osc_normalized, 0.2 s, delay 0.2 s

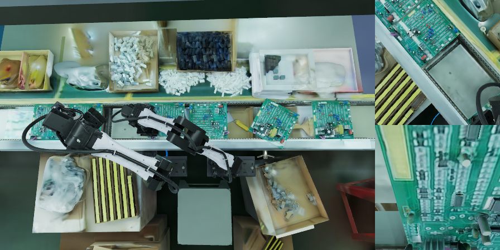R 162 229 121, -21 0 -98, -3 -100 1, 34. L 145 402 442, 32 39 -86, 76 -65 -2, 92. Camera -11 -2 1234, 19 5 -98, 0 -100 -5

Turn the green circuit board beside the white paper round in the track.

[0.011, 0.000, 0.059, 0.003, -0.009, -0.001, 0.27, 0.000, 0.000, 0.000, 0.000, 0.000, 0.000, -1.00]
